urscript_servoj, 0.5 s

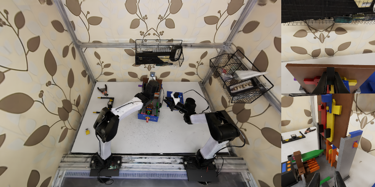R joints 12 101 37 56 -38 -5, 405 -116 163, 64 76 -10, 77 -64 0, 21. L joints -43 108 87 5 -32 -9, 477 -5 283, 96 -16 -25, -16 -99 1, 12. Camera -127 70 889, 63 1 -78, 1 -100 -1
servoj([0.2072, 1.7596, 0.6422, 0.9757, -0.6694, -0.0929]) # right
rq_move(198) # right
servoj([-0.7493, 1.8827, 1.5185, 0.0801, -0.5588, -0.1555]) # left
rq_move(222) # left

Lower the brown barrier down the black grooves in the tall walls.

rq_move(197) # right
servoj([-0.7535, 1.9257, 1.4887, 0.0755, -0.5612, -0.1668]) # left
rq_move(227) # left
